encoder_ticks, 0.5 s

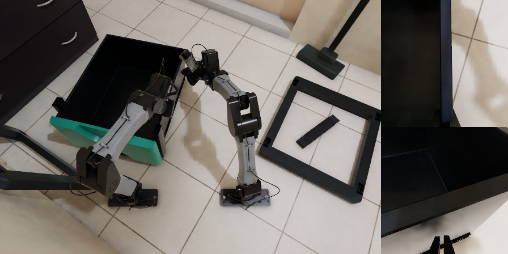R joints 16 127 100 -8 -32 -21, 550 25 146, 51 71 -49, 81 -58 0, 6. L joints -25 81 73 -53 -6 -9, 323 99 196, 48 -11 -87, -25 -97 -2, 10. Camera -179 -5 994, 46 0 -89, 0 -100 0
2233,3494,3181,1955,1680,1808,6,1760,2970,2878,1449,1979,1950,10

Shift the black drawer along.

2244,3537,3248,1922,1642,1790,6,1744,3001,2906,1446,1948,1874,0
